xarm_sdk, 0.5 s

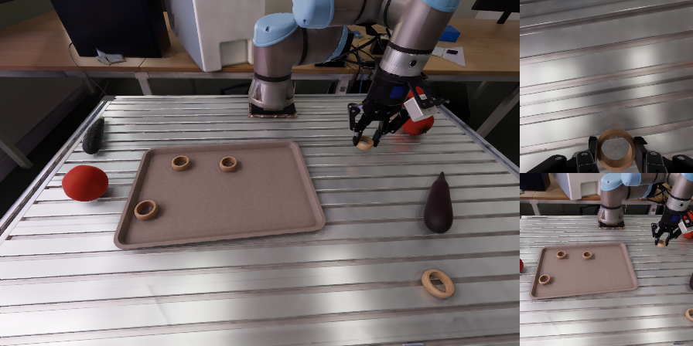R 259 213 27, 0 0 -100, 16 99 0, 42. Camera 690 -90 369, -69 6 -72, 6 100 3
arm.set_servo_cartesian([259.4, 213.5, 27.2, 179.9, -0.2, 170.7])
arm.set_gripper_position(404)

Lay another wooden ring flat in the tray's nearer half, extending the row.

arm.set_servo_cartesian([274.7, 74.3, 42.1, 179.9, -0.1, 155.9])
arm.set_gripper_position(13)
